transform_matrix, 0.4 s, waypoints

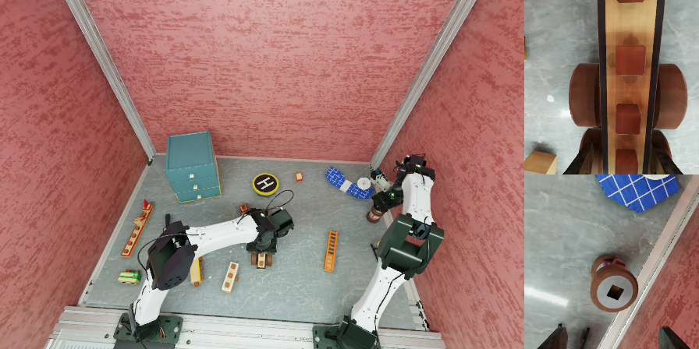R 431 -492 133, 21 -4 -98, 44 -89 13, 71. L 263 -32 60, 17 1 -99, 0 -100 -1, 45. Camera -78 -48 896, 63 3 -77, 6 -100 1
right matrix: 0.875 0.436 0.211 0.431 0.454 -0.890 -0.043 -0.492 0.169 0.134 -0.977 0.133; gripper: 0.071
left matrix: 0.986 -0.002 0.168 0.263 -0.004 -1.000 0.014 -0.032 0.168 -0.015 -0.986 0.060; gripper: 0.045

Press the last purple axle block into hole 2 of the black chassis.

right gripper: 0.070
left matrix: 0.986 -0.002 0.169 0.262 -0.004 -1.000 0.013 -0.034 0.169 -0.014 -0.985 0.099; gripper: 0.050
